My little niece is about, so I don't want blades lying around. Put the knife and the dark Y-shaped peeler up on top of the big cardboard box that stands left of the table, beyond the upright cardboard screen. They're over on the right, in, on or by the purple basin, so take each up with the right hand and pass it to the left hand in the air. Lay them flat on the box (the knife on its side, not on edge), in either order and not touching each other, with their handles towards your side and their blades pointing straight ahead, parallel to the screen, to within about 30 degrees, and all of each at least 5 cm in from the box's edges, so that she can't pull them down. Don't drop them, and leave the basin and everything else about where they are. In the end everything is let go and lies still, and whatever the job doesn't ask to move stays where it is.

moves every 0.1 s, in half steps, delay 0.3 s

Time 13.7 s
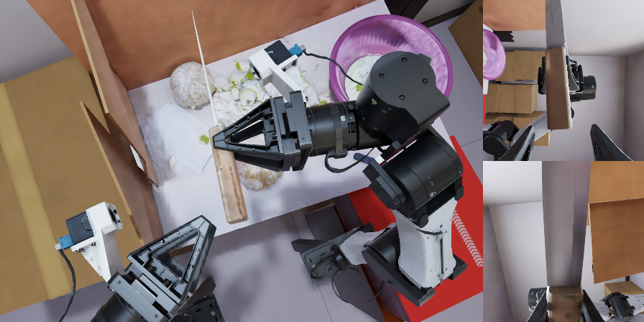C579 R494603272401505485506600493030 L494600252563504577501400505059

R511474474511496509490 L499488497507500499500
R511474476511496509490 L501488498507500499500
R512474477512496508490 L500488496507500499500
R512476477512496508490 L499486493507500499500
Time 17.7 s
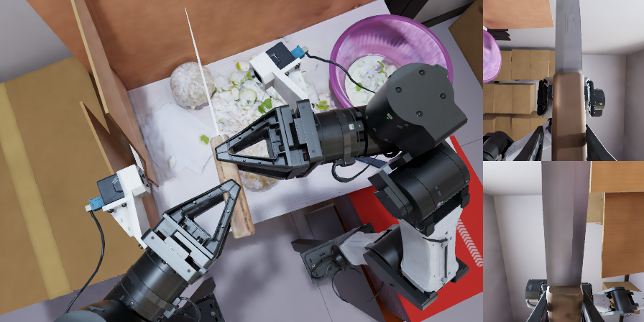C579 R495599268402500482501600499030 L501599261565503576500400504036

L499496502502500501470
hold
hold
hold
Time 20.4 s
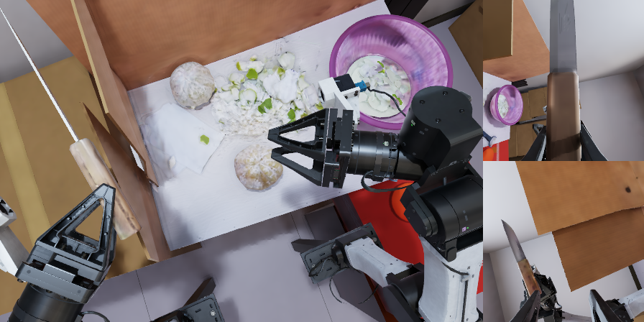C579 R512620277403519514514595473051 L468596261540503592522403493031

R542596528473532477500 L432568511487496520490
R544592524473530477500 L436570511487498520490
R546590525473530477500 L437578513485498519490
R548590524473530477500 L439586514483498519490
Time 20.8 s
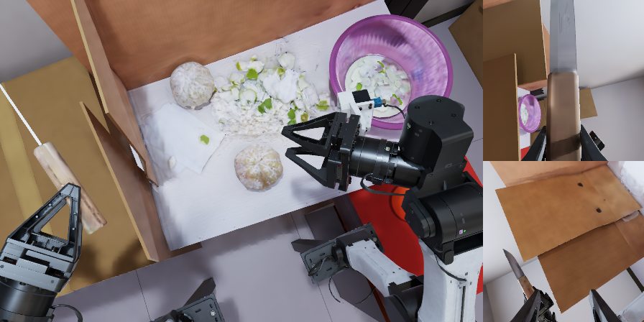C579 R519634282410533529519588457051 L454603262531511595535406499031

R547594521473528477500 L442590511483498519490
R549592518473528477500 L449586506482498520490
R550590516473528477500 L456582500483498523490
R552588517475528478500 L459580495484498526490
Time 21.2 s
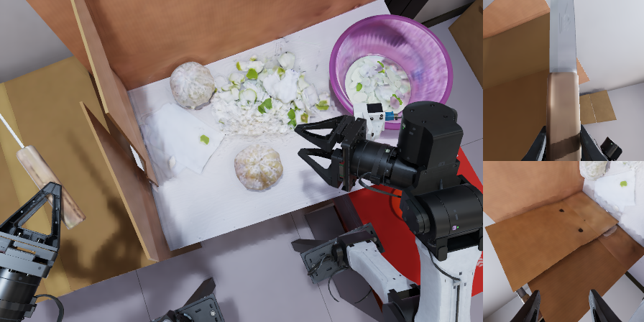C579 R526647286420546539520581444051 L444614263525520595545411507031

R554590516473528477500 L454584495482498525490
R555590514472528479500 L453586492480498524490
R556588512472528479500 L455586493480498524490
R557588510472526479500 L456590491479498523490
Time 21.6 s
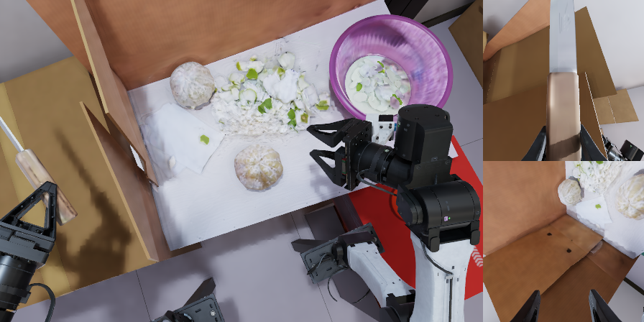C579 R534659289432559544519572433051 L436626264521530593555418514031

R556586507472526479500 L455588488477498522490
R557584506472526479500 L456584485478498525490
R557584504472526479500 L457582483479500523490
R561584505471528481500 L457586483477500522490
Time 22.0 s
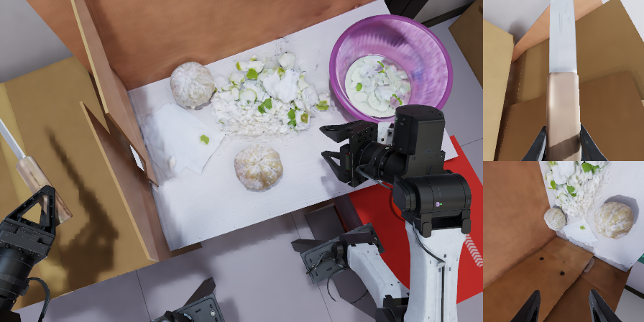C579 R542672292446570546515562423051 L428639264515541590564427522031

R561584505471528481500 L455582484479500523490
R561584505473528481500 L453582483479502523490
R562584508473528481500 L452580481478502525490
R564584509471528481500 L450578480478502525490
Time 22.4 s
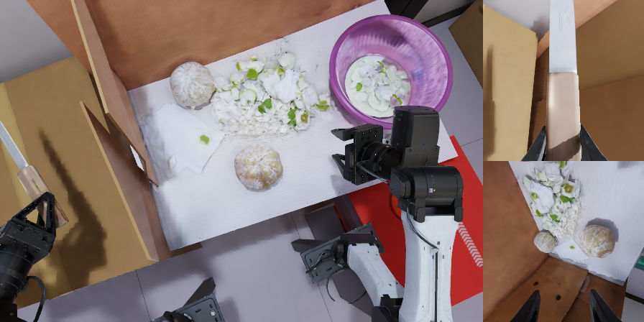C579 R551683293459580544510552415051 L421651263509552585572438530031

R564584509471528481500 L450580480478502525490
R564582504473528481500 L450582480479502523490
R565582501473530481500 L448582479477502522490
R565582501473530481500 L449578477477504522490
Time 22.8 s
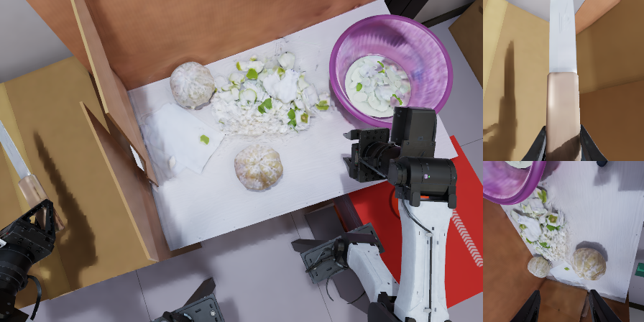C579 R559693294471587540504543410051 L415662261503560580579449535031

R565582501471530482500 L446578478477504522490
R567582497471530482500 L446584478478504521490
R568582495471530481500 L444590477476502520490
R566580490473528481500 L445592475475502517490
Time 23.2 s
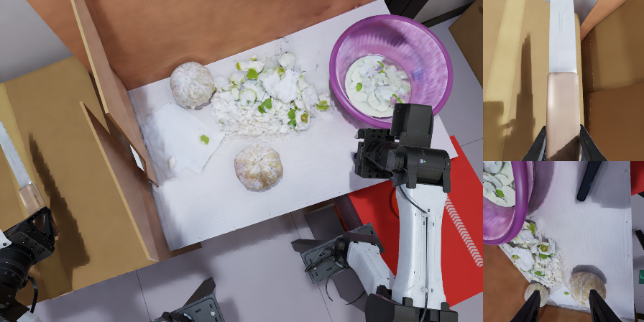C579 R569706296486594533494532405051 L407674258495569572585466539031

R564578489473528481500 L444590477475502517490
R560570488476526485500 L445588475477502516490
R554562487478522486500 L449588477477502516490
R544554485479520488500 L455580478479502513490
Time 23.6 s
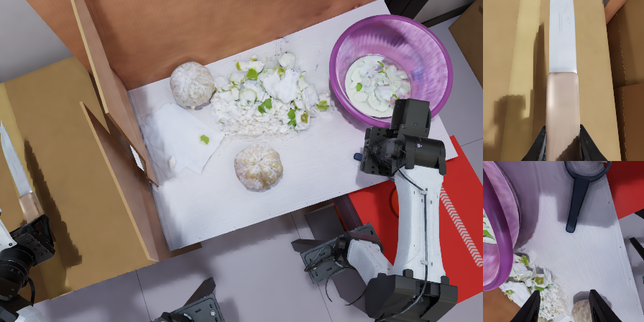C579 R578717297498597524484523404051 L399686255488576564589480540031

R537548481479518488500 L461572480482502512490
R529542480480516491500 L469562482485502509490
R525540478481514494500 L475558482487500505490
R521536477483512494500 L483552488491500500490
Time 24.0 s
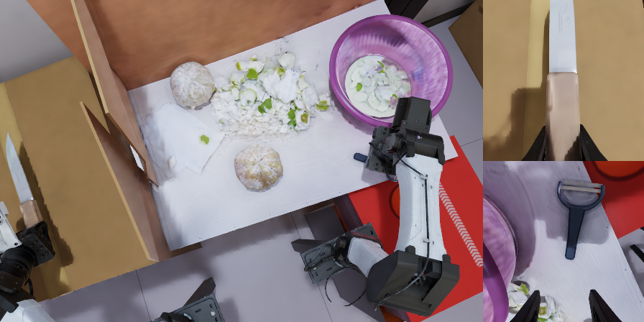C579 R586725298507598518476519405051 L393697252481580557591493540031

R520534476482512496500 L491550491495498498490
R516532474482510496500 L494546493496498494490
R516532474482510496500 L499542493496498494490
R510528474483508499500 L499530493497498492490
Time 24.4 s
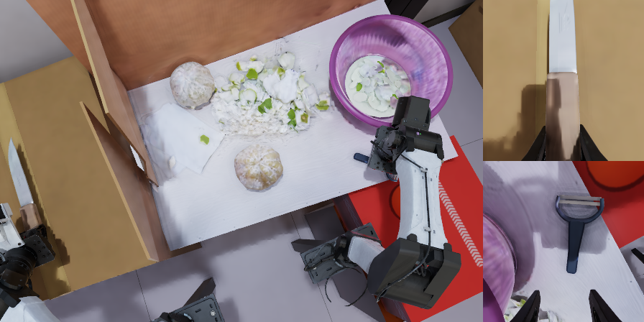C579 R589728298512598515473518405051 L389703251477581554592500539031

R510528472483510499500 L501532492497498492490
R510528472483510499500 L501536492497498492490
R508526473483508499500 L504542491496498489490
R506524472483506499500 L506542492496498489490
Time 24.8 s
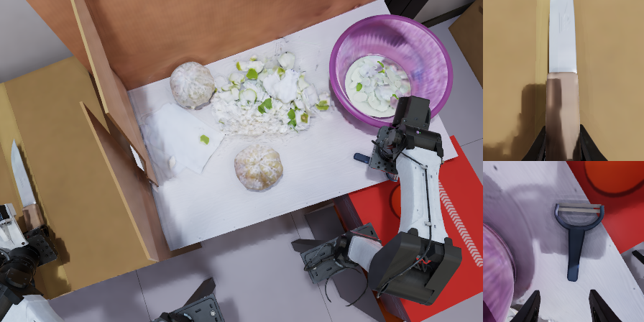C579 R591730298514598514471517406051 L388706251476581553592502539031

R503522473484506502500 L504532491496496489490
R502520472484506502500 L504528491496496489490
R500520471484506502500 L504526491496496489490
R500520471484506502500 L506526492496498489490
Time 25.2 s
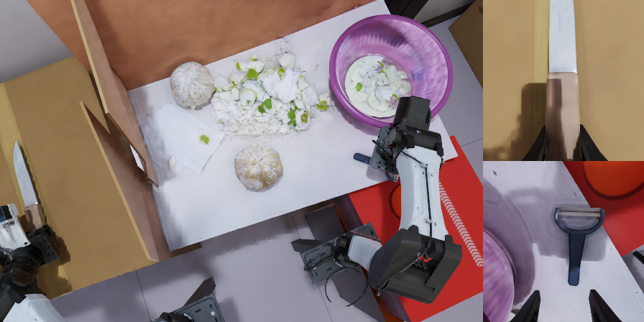C579 R592731298515598513470517406051 L388709251476581553592502539031

R499518473484504502500 L506526492496498489490
R499510478488504501500 L506524492498498490490
R498504486493502501500 L507516494499498493490
R500502491 L506510496498498495490
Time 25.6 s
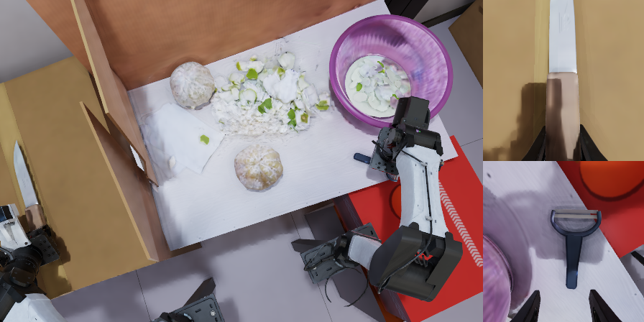C579 R593733297515598510468514406051 L388710251476581553592502539031

R500500496 L506510496
L506510496
L506508496
L506508496
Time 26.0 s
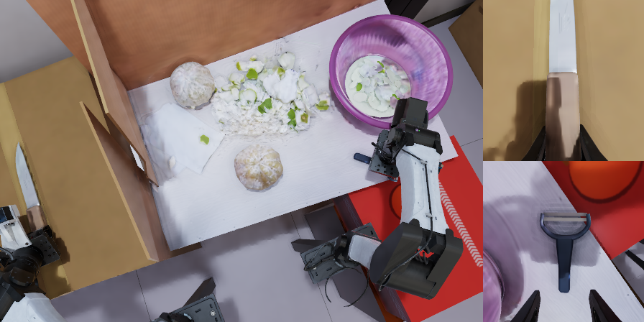C579 R593734295515599506467510406051 L388711250477582553592501539031

L506508496
L506508496
L506508496
L506508496
R502512496 L506502496498500495514
R505526489500500500500 L506496496498500495508
R508538497 L506492496498500495515
R513540515 L502486496498500499506
R514536528508498497500 L501476494498500499513
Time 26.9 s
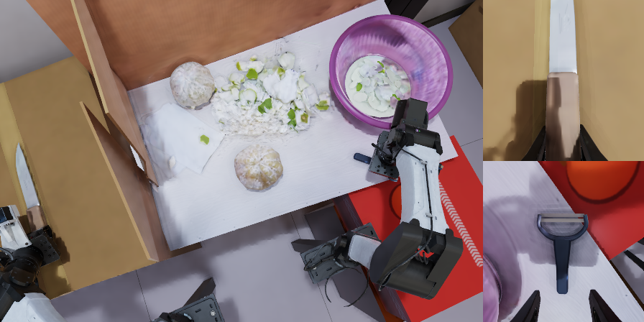C579 R593735294514599504466509406051 L388711250478582553592500539036

R514536528508498497500 L500466491497500501509
R511528525507498499500 L499446487498498504505
R512524523507498499500 L497424488
R509516519505498498500 L492426494502500510500
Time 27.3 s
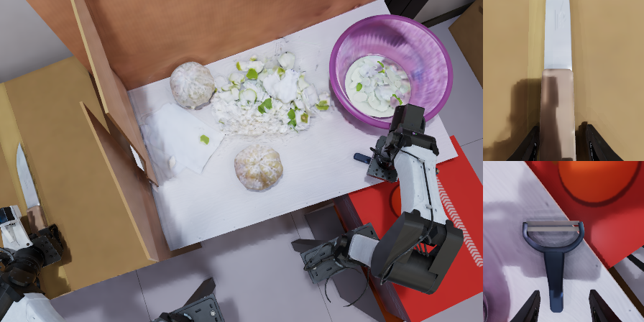C579 R594741293514599502465507407051 L390711250481583552592497539051

R505514513505496498500 L494422495504502511500
R503510512 L496426494504504511500
R502510510 L496424494504504511500
R504508511 L496430498505504513500
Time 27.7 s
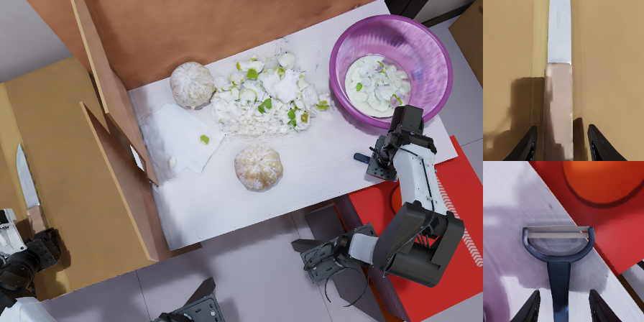C579 R595745294515599504465509407051 L390706247482585550591495541054

R502510510 L498438499506506511500
R503512508 L500444500504506511500
R503512508 L497440501505506513500
R503510508 L496438505507506514500
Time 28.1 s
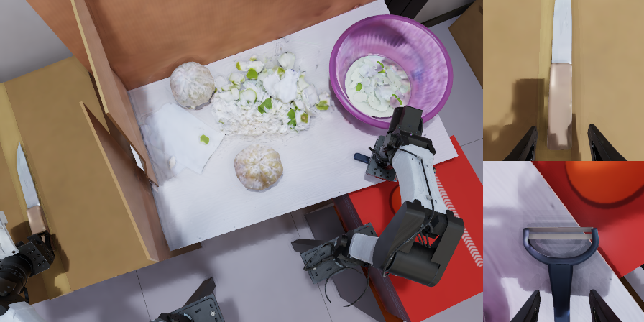C579 R595746295515599505465510407051 L390701246482585550591495542054

R503508508 L496446505507506514500
R504512506 L494448504507506514500
R502516505 L494448504507506514500
R502514505 L493448506507506514500
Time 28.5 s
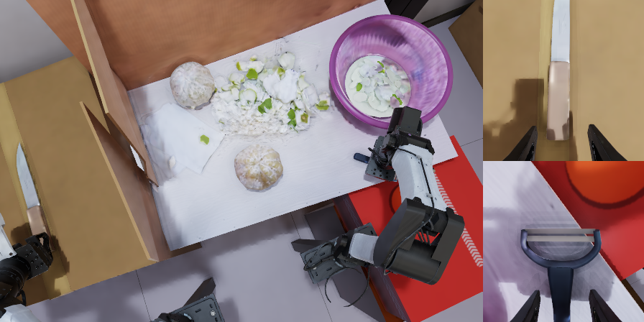C579 R595747295515599505465510407051 L391698245482585549590494542054

R503508508 L492452507507508514500
R502502510 L493458510507508514500
R502502510 L491460509507506514500
R503502508 L491462509507506514500
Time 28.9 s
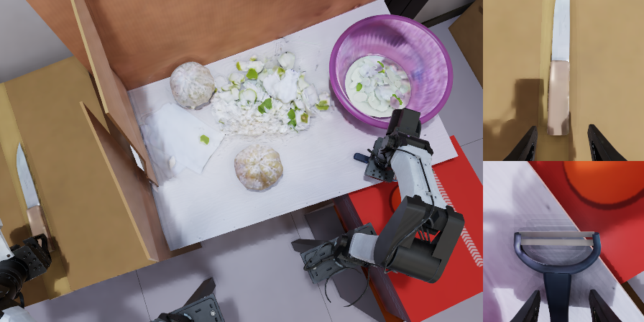C579 R595749294515599504465509407051 L391696244482585549590494543054

R503502508 L491462509507506514500
R501502507 L493466510506506511500
R500502504 L497474507505504509500
L498484504504504506500
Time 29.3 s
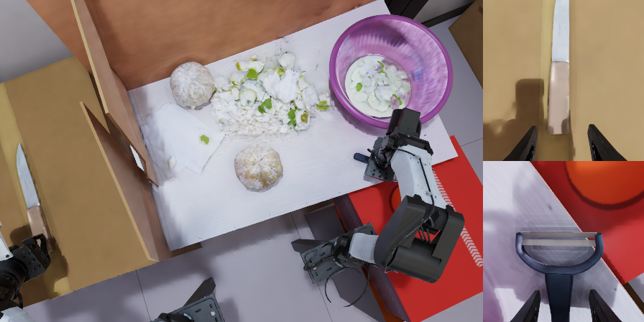C579 R596749295515599505466510407051 L391695244482585549591495542054

L501492503
L502494501
L500494500
L500496500
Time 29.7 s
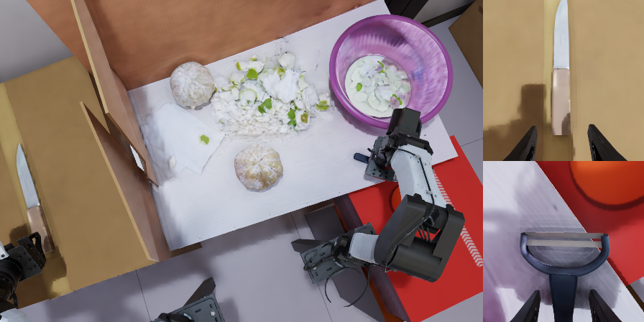C579 R596749295515599506466511406051 L390692245480583551592498540054

hold
hold
hold
hold
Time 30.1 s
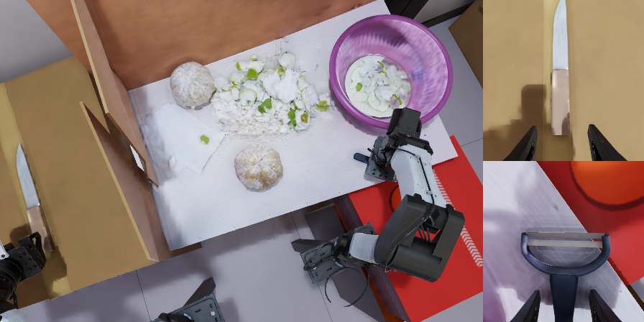C579 R596749295515599506466511406051 L391691245480583552592498539054

hold
hold
R500500500499500502460
R500500500499500502460
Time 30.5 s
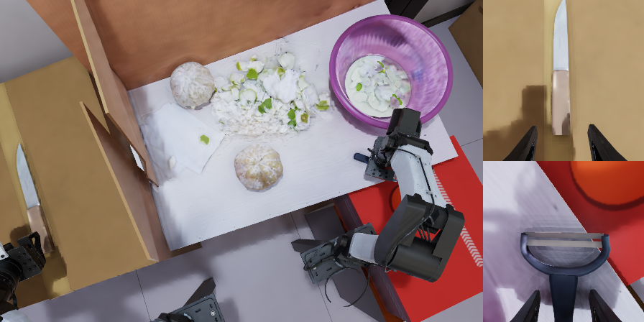C579 R596749295515599506466511406051 L390691245479583552592499539054

R499500502500500500467
R499498502500500500477
R500498500500500500477
R499498502500500500477
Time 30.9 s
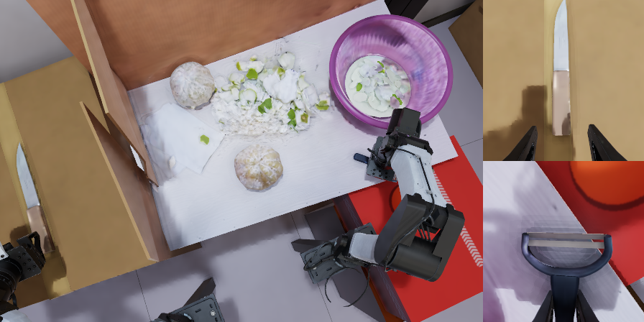C579 R596749295515599506466510406024 L390691245479583552592499539054

R499486497 L507494503502498496500
R501472494 L515484507505498494500
R494440489501498503490 L533462515512496488500
R489406486505496502490 L552442521518496484500
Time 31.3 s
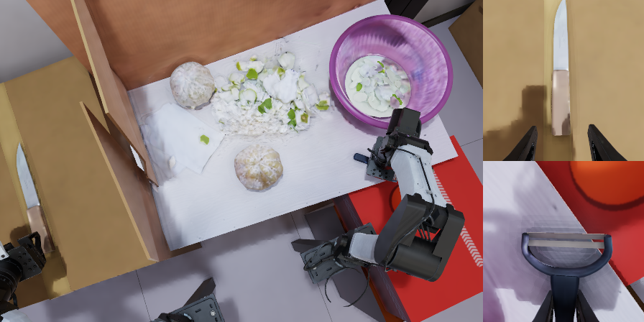C579 R596749295515599506466510406024 L390691245479583552592499539054

R465372495516486509490 L573412528527496479500
R442360498521478516490 L589394536532496473500
R417366494522470523490 L601388539534496467500
R402374489523464528490 L606392537535496461500
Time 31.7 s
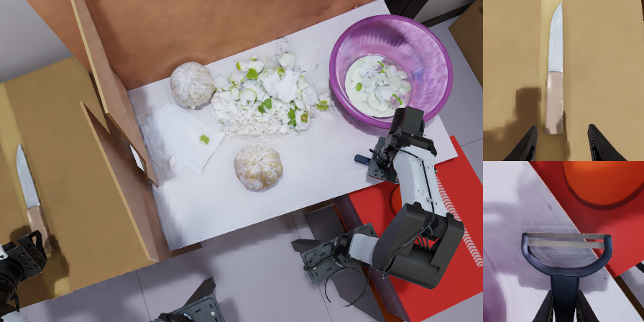C579 R595742294514599505467510406024 L393687247481581556591493541054

R396380486524460530490 L608396533535496456500
R396380488525460531490 L606394528533496456500
R396380488528460530490 L604392527533496456500
R396382488530460531490 L604390522534498454500
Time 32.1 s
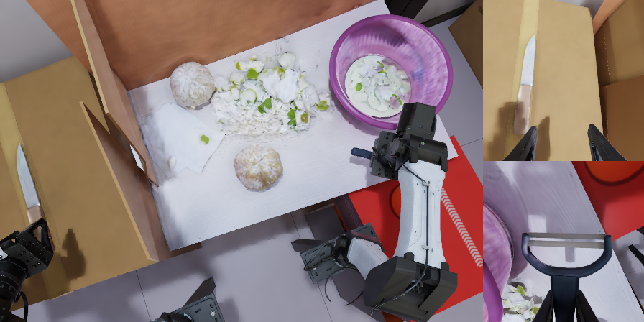C579 R585722295504598520479520404024 L406670252488571569589476539054

R397382485532460532490 L604390518532498453500
R399382485532460532490 L600388516532500453500
R400382484533458530490 L600388512530502452500
R401380482534458531490 L597388508530502452500
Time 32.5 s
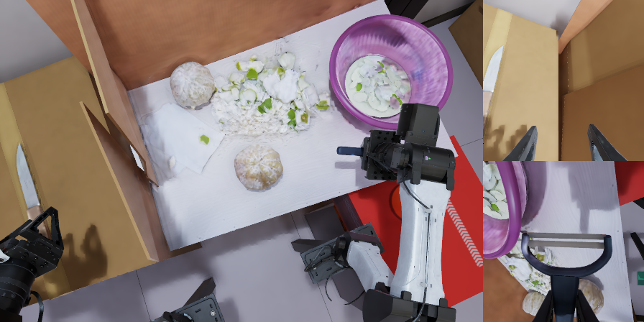C579 R571705294486594531495531405024 L420653256498558581582455534054

R403380481536458532490 L595388503528504451500
R404378479536460532490 L592388500528506451500
R405376477536460532490 L589384496528508453500
R408376476537458534490 L588384495526510452500
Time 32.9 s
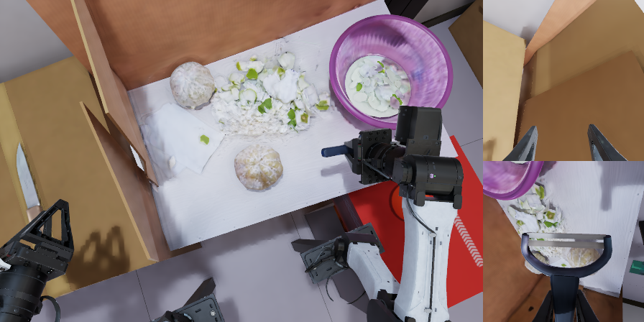C579 R557689292467586538508543410024 L434635258509543590572435524054

R413374474537460534490 L587384491525512454500
R415376470535460533490 L585390492522514451500
R421382471534460531490 L569418498514514454500
R427390476530464531490 L556438501507512459500
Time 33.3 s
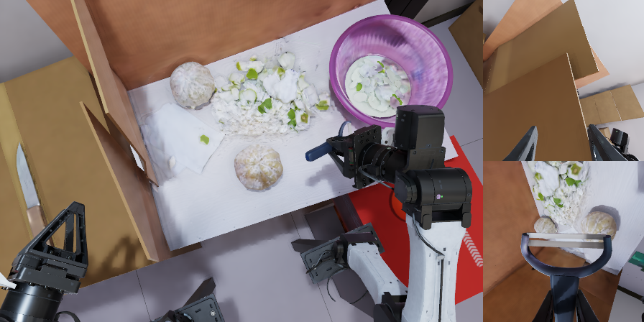C579 R544673290448574542518558420024 L449617256520526594558419510054

R440406482527470528490 L540456505502510466500
R443404481527470528490 L539462502502508472500
R441398480531468529490 L538468504501508474500
R445398480532470527490 L532474506500506476500
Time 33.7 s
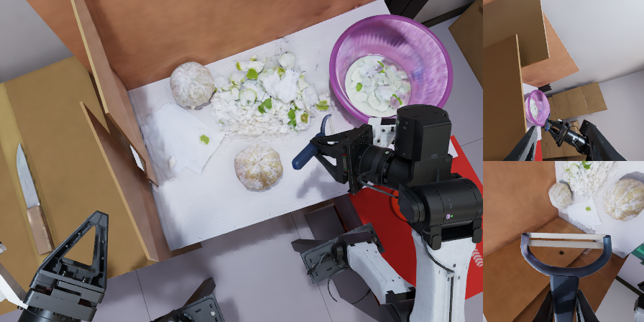C579 R533659286432562540524570432024 L463605254533513593541409498054

R446396478531470529490 L537474501499506478500
R444392477531468529490 L541474496499508478500
R451398478530470526490 L538476499500506480500
R450394475531468529490 L533478499500506480500
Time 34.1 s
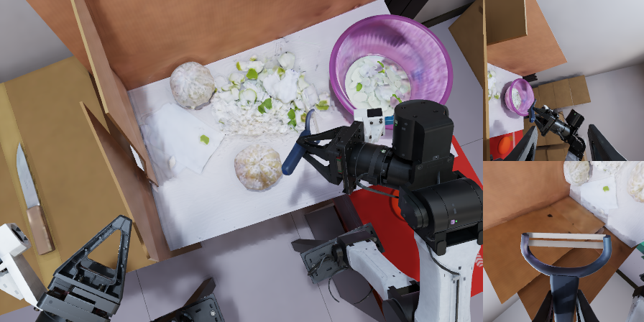C579 R526649284422552535526577442024 L471601253543509590529404496054

R450394471533468530490 L530480501500506480500
R454400471531470529490 L524482506499504482500
R454394466533468530490 L522484510498504484500
R454388466534468531490 L521484512498502484500
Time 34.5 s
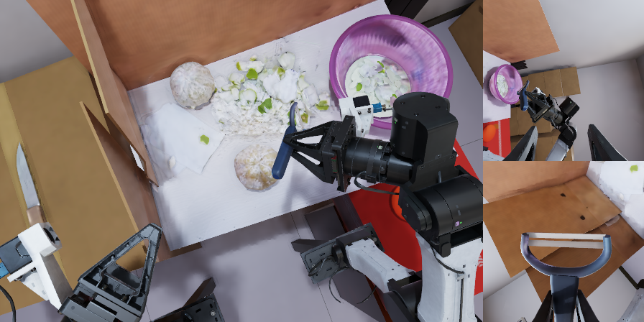C579 R519638282414542528525584452024 L480599250551507585519402496054

R460396467531470529490 L516488514498500486500
R459394464533468530490 L514488513499500488500
R460392462533466530490 L512488512500500489500
R464402462531468529490 L510488513500500491500
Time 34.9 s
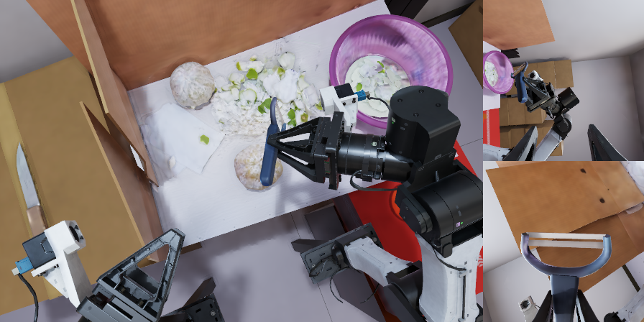C579 R511628279407531519523590464024 L486598249558505582511401498054

R467404461531468529490 L507490514500500491500
R470410458529470528490 L507488514501498492500
R477412459530474526490 L507490514502498495500
R480420461528476526490 L507492514502498495500
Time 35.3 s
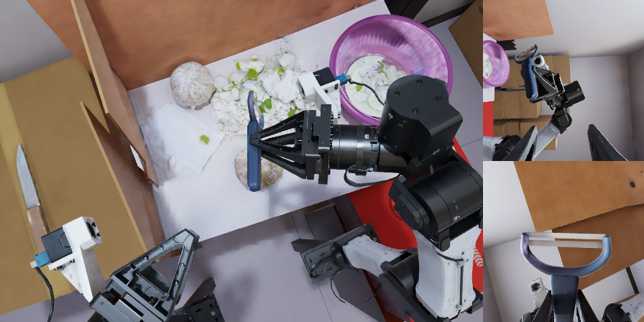C579 R505618277402521508518595475024 L489599249561504579507400500054

R486426463525478522490 L502490514502498495500
R487430466523480521490 L502490514502498495500
R492440470522482519490 L502488514
R496450470519484517490 L503490512502498496500
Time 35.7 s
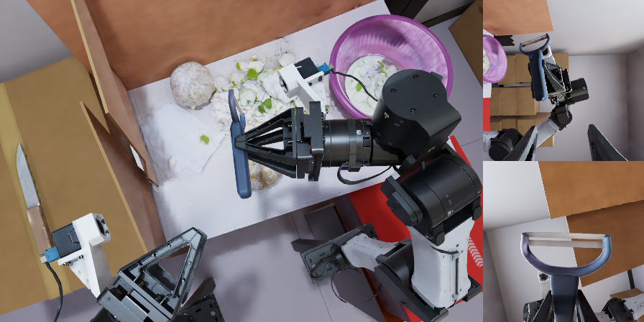C579 R500610274401513499513598484024 L491599249563504578504400502054

R498450471519486517490 L503492512
R499450469519486517490 L502492514502498496500
R499448469519486517490 L504494515
R498450471519486517490 L503496517500498496500
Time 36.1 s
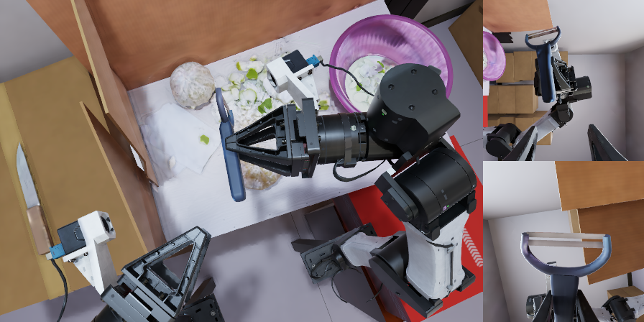C579 R498606273401509494509599489024 L493599249564503577503400502054

R498452471519486517490 L506496516501500494500
R501460474516490514490 L502492514
R504462476514492513490 L501490513
R506464476514492513490 L500486509505498498500
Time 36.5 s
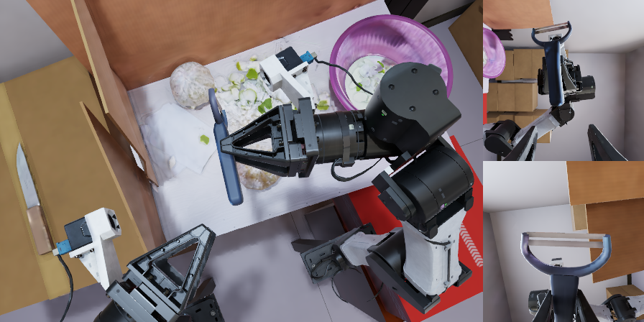C579 R496603271401506490507599492024 L494600250565504576502400504054

R506468476512494512490 L500486509505498498500
R508468477512494512490 L500488509
R508470477513494510490 L500488509
R509474480511494509490 L498490510
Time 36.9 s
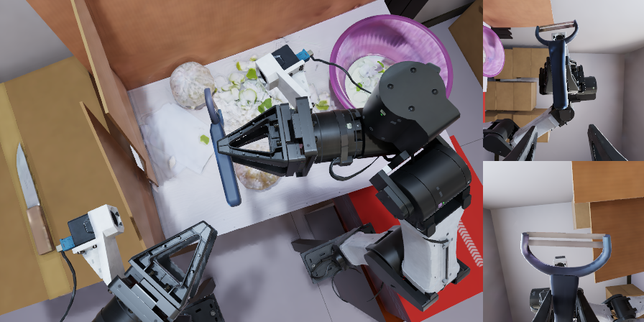C579 R496602271401505489506600493024 L494600251565504576500400504054

R509478480509496509490 L498494510
R507484485506498505490 L497496507
R505490489 L498498504
R504496495
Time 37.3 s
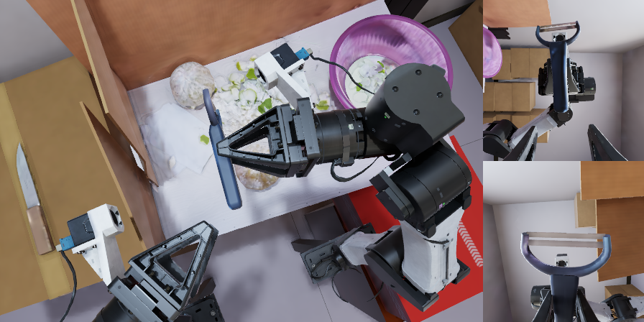C579 R496600270401502487503600496024 L494599251565502576500400503054

hold
R498504504
R498504504
R499504502
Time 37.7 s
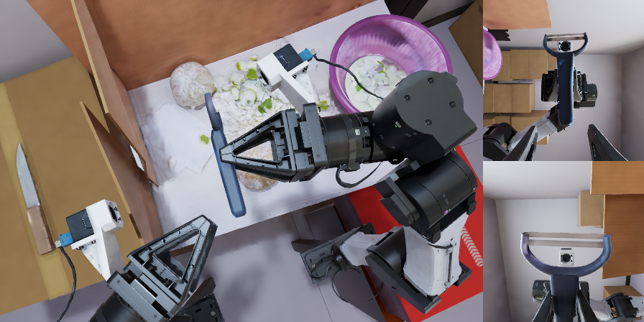C579 R496598268401500486500600499024 L494599252564502577499400503054

R498506504
R498506504
R498504504
R498504504
R498504504
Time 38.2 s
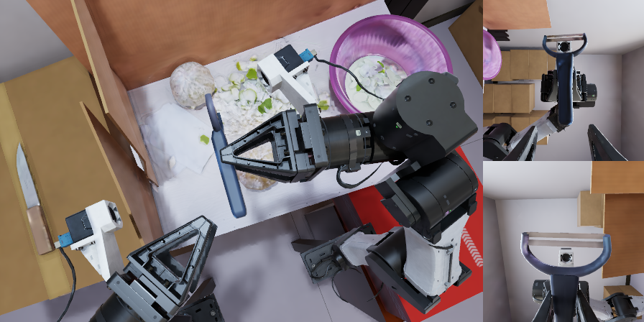C579 R497598268401500486500600499024 L494599252564502577499400502054

hold
hold
L509498515502500496500
L516496529503502493500
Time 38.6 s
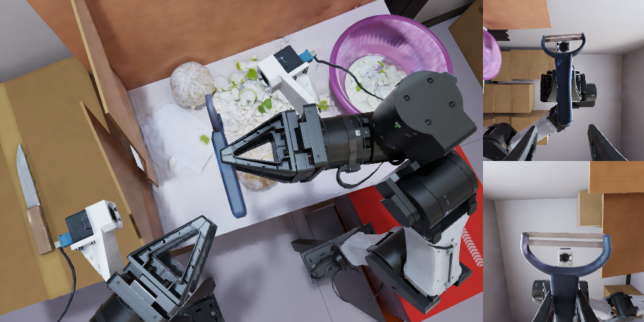C579 R497598268401501486501600498024 L494599252564502577499400502054

L513498530501500492500
L510498537501498492500
L510494535503496493500
L512496536501498492500
L507498534501496492500
